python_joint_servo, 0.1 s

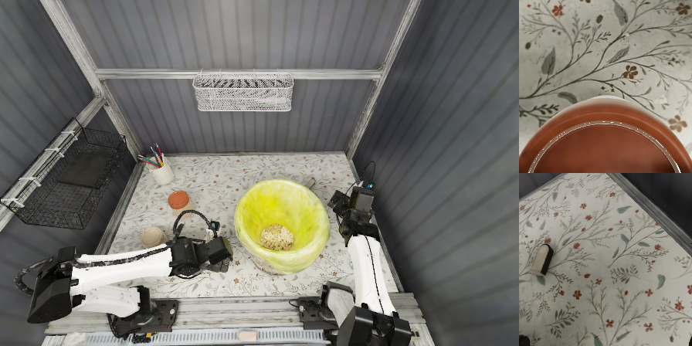R joints -17 56 41 -22 5 18, 304 -408 196, 74 -30 -60, -50 -84 -20, 94. L joints -69 76 49 -47 -23 -52, 159 85 100, 45 -8 -89, -22 -98 -2, 94. Camera -130 -71 883, 65 -1 -76, -2 -100 0
right.servo_j([-0.294, 0.975, 0.713, -0.377, 0.087, 0.313])
right.gripper.move(0.094)
left.servo_j([-1.201, 1.324, 0.856, -0.818, -0.404, -0.914])
left.gripper.move(0.094)

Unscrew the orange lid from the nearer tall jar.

left.servo_j([-1.199, 1.320, 0.860, -0.817, -0.405, -0.913])
